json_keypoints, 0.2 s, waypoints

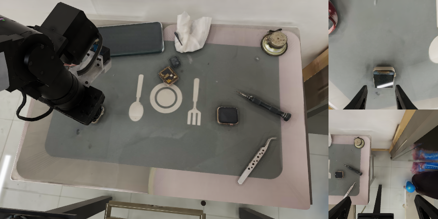R 276 -353 310, 45 2 -89, 2 -100 -1, 95. L 254 208 36, -2 1 -100, -38 -93 0, 44. Camera 130 15 506, 28 6 -96, 8 -100 -4
{"right": {"points": [221.8, -354.9, 417.3, 274.6, -295.4, 310.7, 277.4, -409.9, 309.8]}, "left": {"points": [256.3, 207.4, 155.7, 242.3, 178.8, 35.7, 266.4, 237.7, 35.7]}}

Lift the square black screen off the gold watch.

{"left": {"points": [257.0, 204.7, 148.2, 244.8, 175.6, 28.2, 268.2, 234.3, 28.2]}}
